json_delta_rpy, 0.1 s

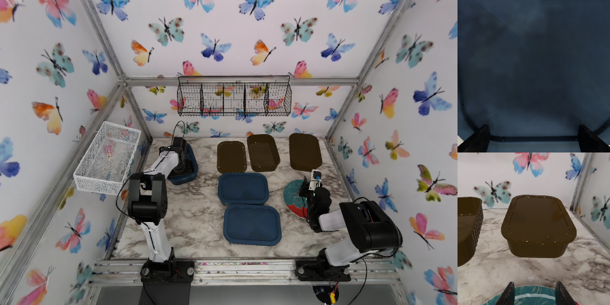R 366 -321 113, 96 -18 -22, -18 -98 4, 38. L 423 304 81, 26 10 -96, 33 -94 -1, 80. Camera -122 67 906, 64 0 -77, -1 -100 0

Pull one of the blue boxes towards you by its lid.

{"right": {"position": {"x": -0.3, "y": 2.3, "z": 0.1}, "rotation": {"roll": 0.0, "pitch": 0.8, "yaw": 0.3}}, "left": {"position": {"x": -13.5, "y": -4.2, "z": 0.5}, "rotation": {"roll": -0.2, "pitch": 0.5, "yaw": -0.4}, "grip": 0.87}}
